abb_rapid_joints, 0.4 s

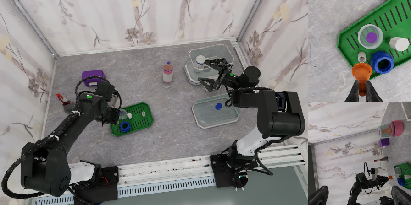R joints -9 94 33 67 -71 109, 360 -214 221, 50 87 3, -18 13 -98, 96. L joints -22 79 53 -55 1 0, 236 216 97, 16 -6 -99, -35 -94 0, 11. Camera -108 42 872, 46 -3 -89, -11 -99 -2
T_ROB_R: MoveAbsJ [-9.2,93.7,32.7,67.3,-71.3,108.8], vmax, fine, tool0;
T_ROB_R: g_MoveTo 95.8;
T_ROB_L: MoveAbsJ [-22.3,78.6,52.8,-55.1,0.8,0.3], vmax, fine, tool0;
T_ROB_L: g_MoveTo 10.8;

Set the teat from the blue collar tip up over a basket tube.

T_ROB_R: g_MoveTo 96.6;
T_ROB_L: MoveAbsJ [-22.5,77.1,52.0,-52.0,1.0,0.6], vmax, fine, tool0;
T_ROB_L: g_MoveTo 0.0;
